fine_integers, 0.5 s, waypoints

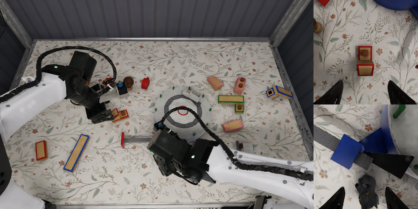R 187 -47 42, 35 19 -92, 49 -87 1, 61. L 336 154 78, 12 -36 -92, -95 -33 0, 68. Camera 3 4 709, 49 -2 -87, -1 -100 2
18731,-4687,4192,-28858,-7642,-5964,6146,33591,15427,7809,23438,-16686,4615,6845

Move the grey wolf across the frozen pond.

18627,-5130,3358,-28930,-7753,-5715,6042,33611,15440,7812,23451,-16688,4627,6788
